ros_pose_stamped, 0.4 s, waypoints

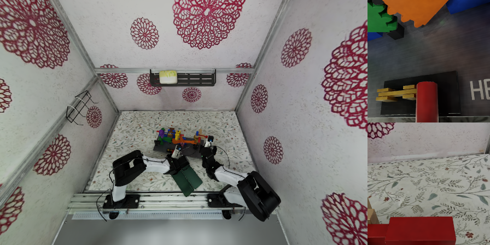R 326 -229 154, 96 -19 -21, -20 -98 -1, 0. L 286 22 26, 79 15 -60, -18 -87 -45, 15. Camera -118 -61 887, 64 -1 -77, -1 -100 0
right_pose: {position: {x: 0.3261, y: -0.2293, z: 0.1544}, orientation: {x: 0.774, y: -0.080, z: 0.626, w: 0.061}}
right_gripper: {position: 0.0000}
left_pose: {position: {x: 0.2859, y: 0.0217, z: 0.0256}, orientation: {x: -0.876, y: 0.182, z: -0.413, w: 0.172}}
left_gripper: {position: 0.0154}

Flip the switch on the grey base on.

right_pose: {position: {x: 0.3260, y: -0.2290, z: 0.1546}, orientation: {x: 0.774, y: -0.080, z: 0.626, w: 0.061}}
left_pose: {position: {x: 0.2840, y: 0.0201, z: 0.0265}, orientation: {x: -0.878, y: 0.181, z: -0.410, w: 0.166}}
left_gripper: {position: 0.0282}
